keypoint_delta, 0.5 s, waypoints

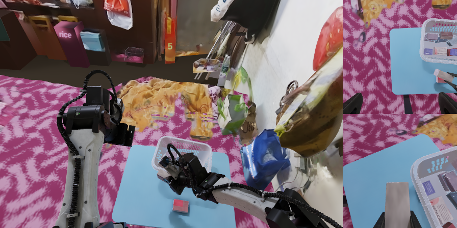R 9 743 326, -62 69 37, 51 -1 86, 26. L -170 531 376, 6 90 44, 99 -1 -12, 94. Camera 934, 2 73 68, 100 -3 0

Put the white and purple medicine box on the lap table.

R502627472493481526494481515 L500500500505500499496500500
